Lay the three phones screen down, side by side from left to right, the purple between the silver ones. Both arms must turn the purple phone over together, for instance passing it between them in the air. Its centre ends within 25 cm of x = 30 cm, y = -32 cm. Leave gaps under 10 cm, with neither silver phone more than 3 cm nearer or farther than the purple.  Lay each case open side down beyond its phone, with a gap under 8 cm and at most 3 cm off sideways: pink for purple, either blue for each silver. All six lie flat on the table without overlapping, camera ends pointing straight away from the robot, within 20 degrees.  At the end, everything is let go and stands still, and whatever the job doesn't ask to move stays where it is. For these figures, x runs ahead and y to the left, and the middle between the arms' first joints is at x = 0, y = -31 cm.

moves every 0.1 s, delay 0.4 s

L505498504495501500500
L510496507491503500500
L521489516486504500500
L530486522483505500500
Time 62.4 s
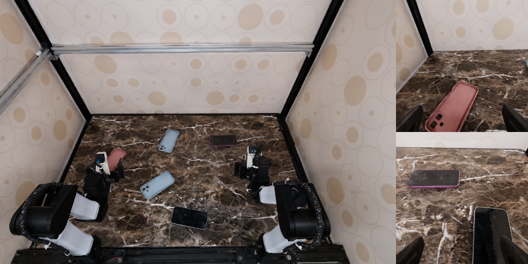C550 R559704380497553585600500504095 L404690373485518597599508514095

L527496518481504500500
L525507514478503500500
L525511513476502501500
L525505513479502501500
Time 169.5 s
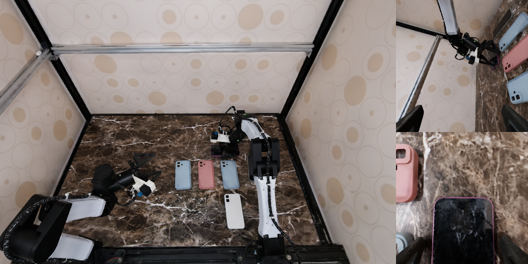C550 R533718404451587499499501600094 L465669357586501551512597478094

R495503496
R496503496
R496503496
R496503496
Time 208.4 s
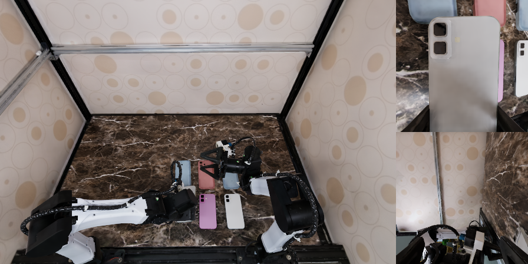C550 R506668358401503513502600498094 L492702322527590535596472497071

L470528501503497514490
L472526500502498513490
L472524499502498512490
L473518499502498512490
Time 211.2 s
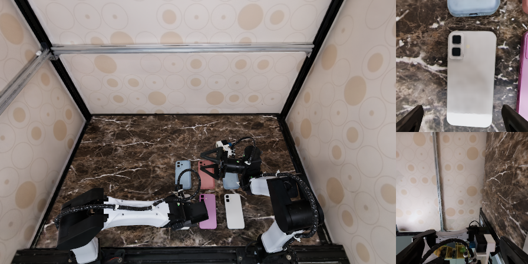C550 R506668358401502513502600498094 L483708321494592539600505502094

L506483500500500495500
L507486500500500495500
L508487501500500495500
L508487501500500495500
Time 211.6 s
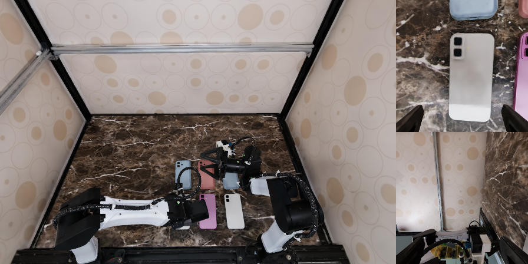C550 R506668358401502513502600498094 L483706321494592539600506502094

L508487501500500495500
L507489500500500495500
L504493500499500497500
L502498499
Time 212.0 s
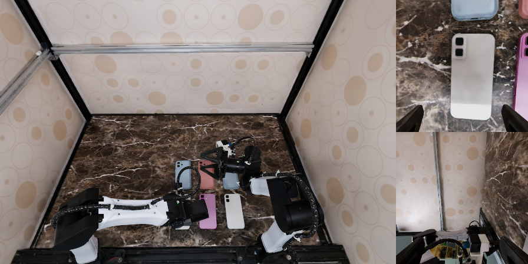C550 R506668358401502513502600498094 L483705320494592539600506502094

hold
hold
hold
hold
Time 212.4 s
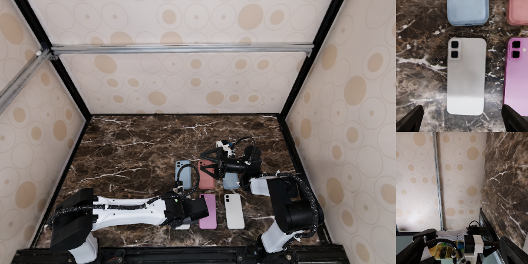C550 R506668358401502513502600498094 L485702321497592540600502502094

hold
hold
hold
hold
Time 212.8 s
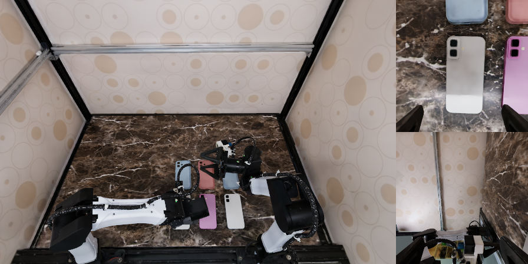C550 R506668358401502513502600498094 L485702320498592539600501502094

hold
hold
hold
hold
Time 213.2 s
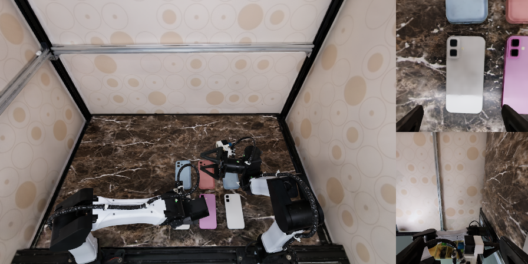C550 R506668358401502513502600499094 L485702320498592539600501502094

hold
hold
hold
hold
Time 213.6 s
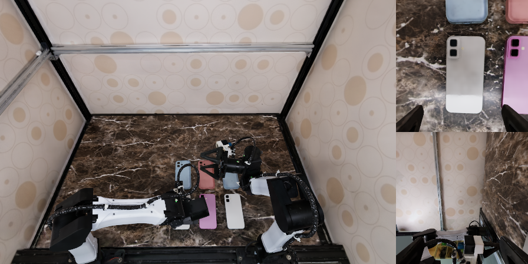C550 R506668358401502513502600499094 L485702320498592539600501502094

done
